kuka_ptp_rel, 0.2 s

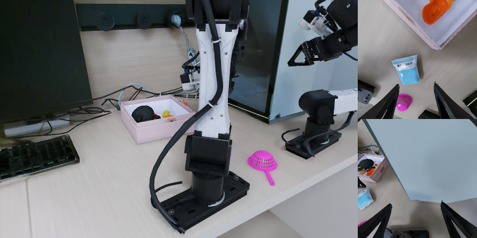R joints 54 10 52 -92 43 36, 111 -253 230, 83 -2 -55, 0 -100 3, 92. L joints -51 89 63 -63 -10 -82, 191 24 101, 16 10 -98, 52 -85 0, 63. Camera -304 495 377, 75 -53 -41, -58 -82 0

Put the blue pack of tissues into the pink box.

L: PTP_REL {A1 -1.31, A2 0.17, A3 -0.70, A4 0.17, A5 0.05, A6 -3.66}
L: GRIP(63.4)
